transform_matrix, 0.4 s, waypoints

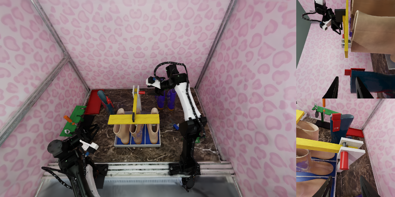R 401 -83 343, 15 85 -51, 96 -1 27, 50. L 172 221 289, 65 -76 1, 1 -1 -100, 29. Camera -112 -82 889, 63 1 -78, -1 -100 -2
right matrix: -0.227 0.962 0.154 0.401 0.531 -0.010 0.848 -0.083 0.817 0.274 -0.508 0.343; gripper: 0.050
left matrix: -0.758 0.009 0.652 0.172 -0.652 -0.008 -0.758 0.221 -0.002 -1.000 0.011 0.289; gripper: 0.029

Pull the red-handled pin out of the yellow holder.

right matrix: -0.242 0.954 0.174 0.406 0.521 -0.024 0.853 -0.074 0.819 0.298 -0.491 0.342; gripper: 0.049
left matrix: -0.742 0.006 0.671 0.182 -0.671 0.004 -0.742 0.218 -0.007 -1.000 0.001 0.288; gripper: 0.028
